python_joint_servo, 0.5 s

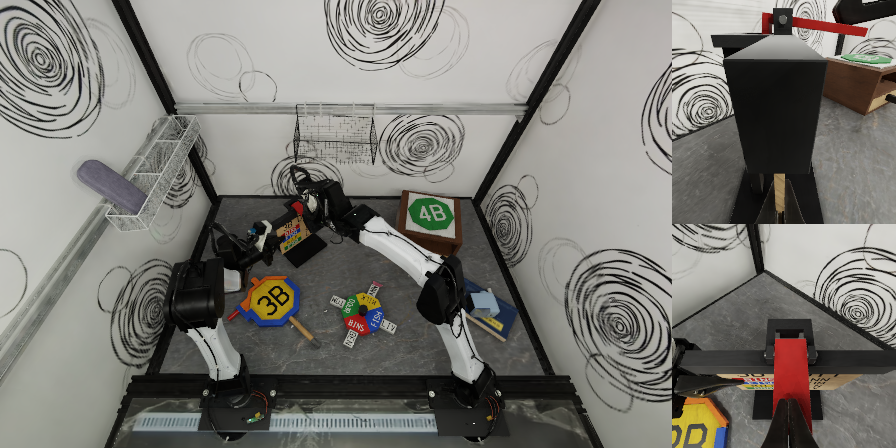R joints 44 127 125 -31 1 0, 447 138 243, 60 58 -55, 69 -72 0, 0. L joints 8 106 40 54 54 10, 430 229 135, 68 -72 -11, -73 -69 0, 4. Camera -137 52 894, 64 -1 -77, 0 -100 1
right.servo_j([0.772, 2.218, 2.175, -0.547, 0.014, 0.000])
right.gripper.move(0.000)
left.servo_j([0.132, 1.856, 0.693, 0.948, 0.943, 0.173])
left.gripper.move(0.004)

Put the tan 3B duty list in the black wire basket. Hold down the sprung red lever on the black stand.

right.servo_j([0.767, 2.164, 1.931, -0.289, 0.005, 0.003])
left.servo_j([0.132, 1.849, 0.688, 0.948, 0.944, 0.176])
left.gripper.move(0.000)
